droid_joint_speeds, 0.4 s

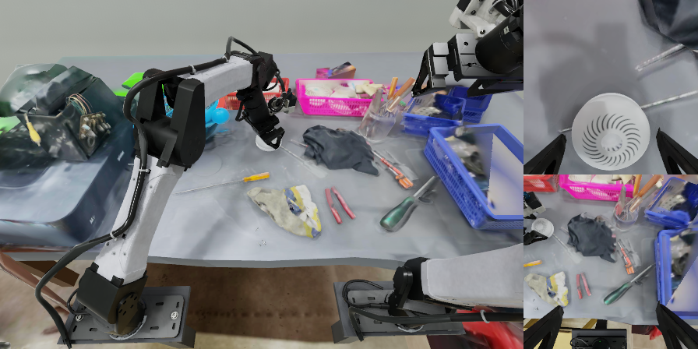R joints -13 77 99 -85 -6 -11, 270 -304 304, 47 0 -88, -1 -100 -1, 92. L joints -27 145 130 -62 11 31, 469 -19 27, 12 -27 -96, -87 -50 3, 91. Camera -89 8 537, 63 -1 -78, -2 -100 0

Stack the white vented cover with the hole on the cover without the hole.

[0.00, 0.00, 0.00, 0.00, 0.00, 0.00, 0.00, 0.00, -0.41, -0.09, -0.17, 0.00, 0.01, 0.00]
